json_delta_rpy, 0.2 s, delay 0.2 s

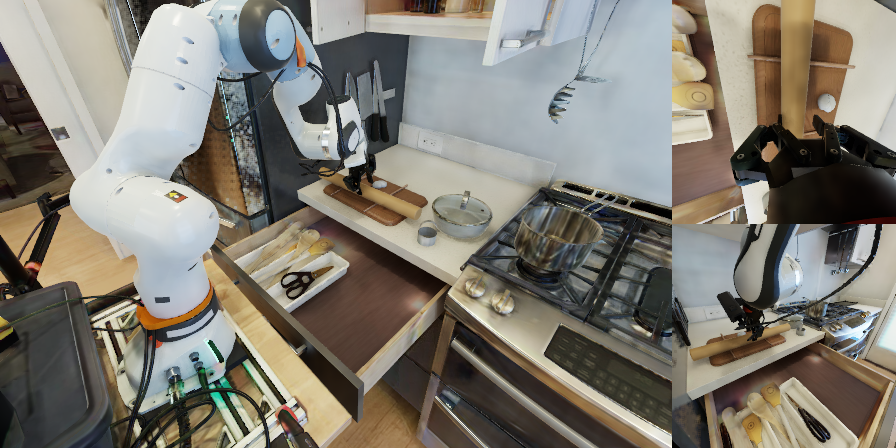R 678 195 61, 35 3 -93, 93 6 36, 59. Camera -47 -510 627, 52 62 -58, 75 -66 -3

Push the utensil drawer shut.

{"arm": {"position": {"x": -13.3, "y": -4.4, "z": 29.2}, "rotation": {"roll": 0.1, "pitch": 0.3, "yaw": 1.3}, "grip": 0.75}}
